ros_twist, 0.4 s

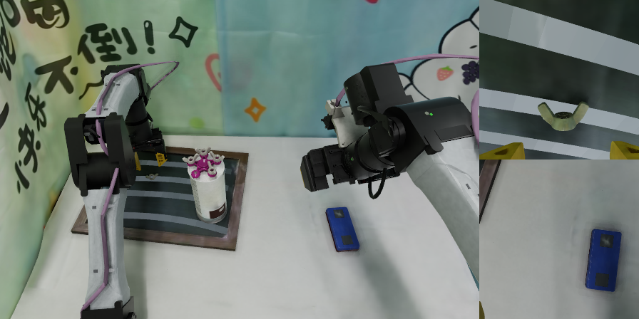R 262 -147 261, 44 13 -89, 29 -96 0, 90. L 428 282 54, -22 -8 -97, 32 -95 0, 46. Camera -118 -2 726, 65 5 -76, 7 -100 -1

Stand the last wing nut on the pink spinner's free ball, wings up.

right_twist: {linear: {x: 0.000, y: 0.000, z: 0.000}, angular: {x: 0.00, y: 0.00, z: 0.00}}
right_gripper: {position: 0.090}
left_twist: {linear: {x: -0.007, y: 0.003, z: -0.046}, angular: {x: 0.01, y: 0.02, z: -0.04}}
left_gripper: {position: 0.046}
